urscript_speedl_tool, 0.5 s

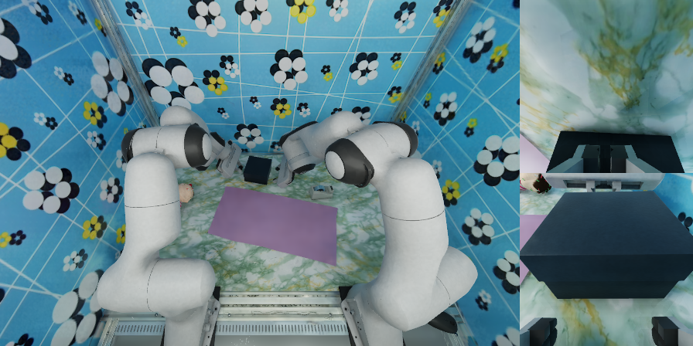R 80 848 684, -67 73 13, 21 1 98, 69. L -108 844 723, 65 74 -17, 21 4 98, 7. Camera 881, -1 77 63, 100 1 0

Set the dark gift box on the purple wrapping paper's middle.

speedl(in_tool([0.045, 0.000, 0.039, 0.00, -0.01, 0.01]), a=5) # right
rq_move(26) # right
speedl(in_tool([-0.045, 0.001, 0.039, -0.01, 0.00, 0.00]), a=5) # left
rq_move(226) # left
